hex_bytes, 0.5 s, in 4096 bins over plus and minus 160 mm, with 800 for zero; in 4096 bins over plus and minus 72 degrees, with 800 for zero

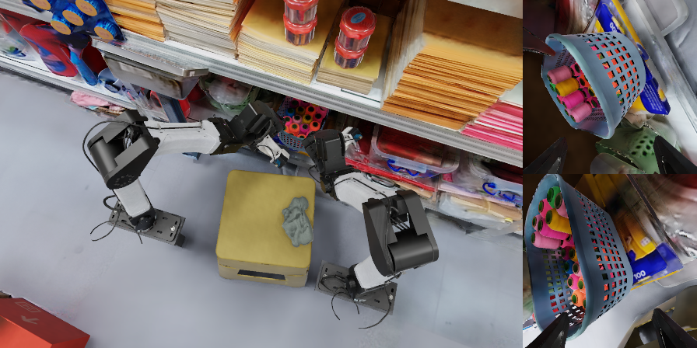R 165 918 423, -3 69 72, 57 61 -55, 79. L 29 889 460, 51 71 48, -65 69 -32, 80. Camera 705, -1 94 34, 100 1 0

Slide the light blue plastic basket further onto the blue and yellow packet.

5EA6638286AE84744426F87FAD03C77D77F7803279
